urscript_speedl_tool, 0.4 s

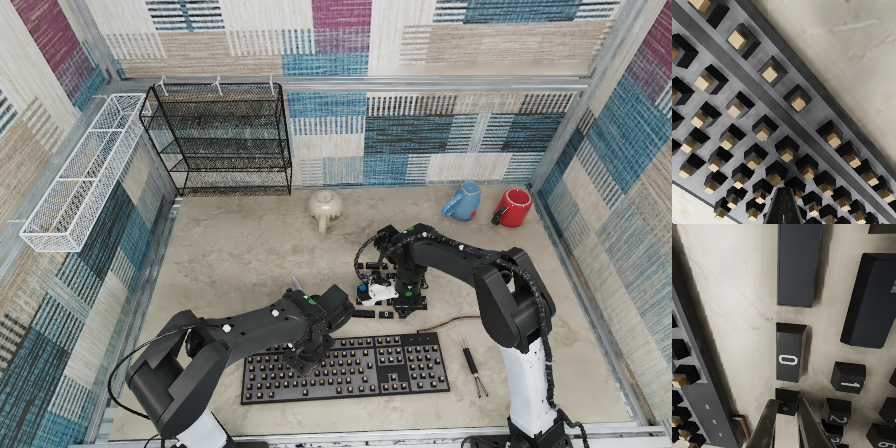R 149 880 429, 0 99 -17, 3 17 98, 15. L -71 870 298, -1 100 -3, 66 3 75, 0. Camera 899, -1 78 63, 100 2 0

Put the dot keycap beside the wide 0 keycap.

speedl(in_tool([0.002, -0.003, -0.023, 0.00, 0.00, 0.02]), a=5) # right
rq_move(173) # right
speedl(in_tool([-0.002, 0.000, -0.108, 0.02, -0.01, 0.02]), a=5) # left
rq_move(255) # left
